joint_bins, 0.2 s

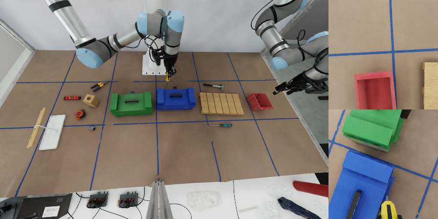R joints 24 -25 97 -121 106 142, 352 82 258, -1 0 -100, -94 -34 1, 25. L joints -89 -91 -95 -90 -133 -2, 510 807 241, 3 4 -100, -6 -100 -4, 88. Camera 856 -3 807, -42 7 -91, 6 100 5

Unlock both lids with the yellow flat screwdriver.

125 132 115 137 126 151 1 128 128 128 128 128 128 255
